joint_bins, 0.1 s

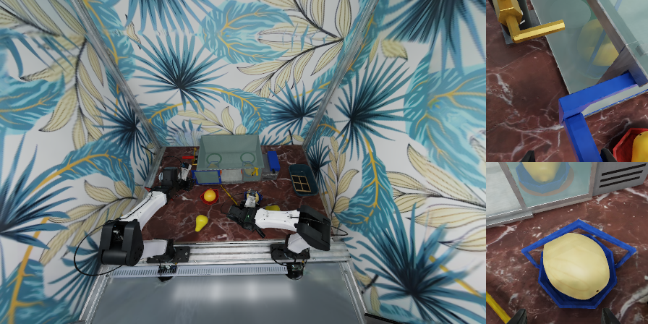R joints 66 86 44 -32 51 73, 233 -109 95, 77 -16 -61, -24 -97 -5, 55. L joints -4 77 43 -11 13 7, 365 237 129, 66 -28 -69, -33 -94 6, 48. Camera -105 -34 923, 60 -4 -80, -3 -100 3

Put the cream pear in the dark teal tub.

125 126 125 137 127 121 157 128 128 128 128 128 128 130
